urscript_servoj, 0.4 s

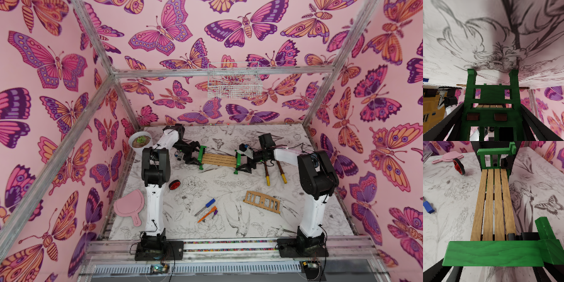R joints 14 116 73 -18 -51 -54, 400 -72 72, 11 83 -55, 99 -14 -2, 91. L joints -6 137 114 -70 46 -86, 435 136 66, -11 -71 -70, 99 -16 0, 80. Camera -125 71 887, 64 0 -77, -2 -100 -2
servoj([0.2415, 2.0322, 1.2748, -0.3145, -0.8896, -0.9385]) # right
rq_move(3) # right
servoj([-0.1072, 2.3915, 1.9981, -1.2277, 0.7951, -1.4958]) # left
rq_move(35) # left

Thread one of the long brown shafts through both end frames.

servoj([0.1647, 1.9091, 1.2065, -0.3878, -0.8641, -0.9309]) # right
rq_move(0) # right
servoj([-0.1024, 2.3954, 2.0008, -1.2288, 0.7955, -1.4948]) # left
rq_move(147) # left
